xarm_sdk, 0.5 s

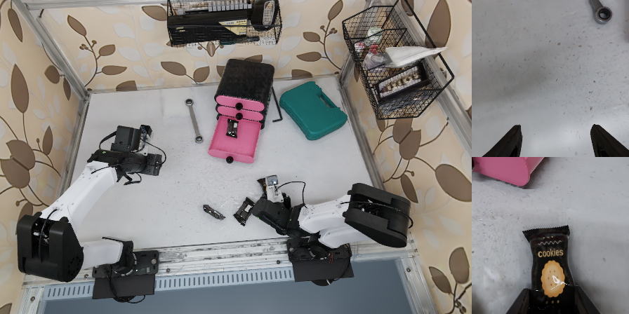R 189 -174 16, 78 7 -63, 11 -99 2, 36. L 295 226 128, 46 -13 -88, -27 -96 0, 64. Camera -193 -37 969, 50 -3 -87, -8 -100 -1
right.set_servo_cartesian([188.7, -173.5, 15.9, 178.0, -51.2, 7.7])
right.set_gripper_position(342)
left.set_servo_cartesian([295.2, 225.7, 128.1, 179.9, -28.8, -15.5])
left.set_gripper_position(608)

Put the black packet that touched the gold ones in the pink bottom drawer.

right.set_servo_cartesian([189.7, -172.3, 70.0, 178.6, -51.5, 7.2])
right.set_gripper_position(300)
left.set_gripper_position(612)
